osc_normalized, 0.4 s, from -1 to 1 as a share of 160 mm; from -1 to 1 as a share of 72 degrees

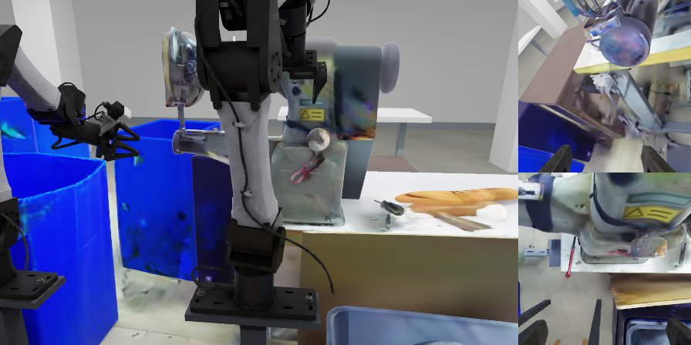R 276 -273 317, 48 -1 -88, 1 -100 2, 92. L 425 148 171, 50 -78 -36, -81 -28 -52, 55. Camera -513 -294 391, 95 10 -29, 11 -99 0

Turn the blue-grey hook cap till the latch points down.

[0.000, 0.000, 0.000, 0.000, 0.000, 0.000, -1.00, 0.068, -0.143, -0.074, -0.003, -0.347, -0.231, -0.17]
